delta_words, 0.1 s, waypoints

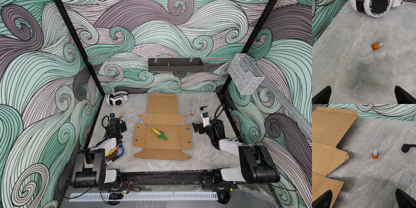R 306 794 494, -29 47 83, 95 5 30, 88. L -299 804 478, -29 61 74, 94 3 34, 88. Camera 890, -1 76 65, 100 1 0

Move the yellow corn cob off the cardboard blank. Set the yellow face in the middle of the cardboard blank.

R left 44 up 12 near 20 tipnear 4 ccw 5 tipright 4 close 32 L left 5 up 14 near 40 tipnear 11 ccw 4 tipright 6 close 10
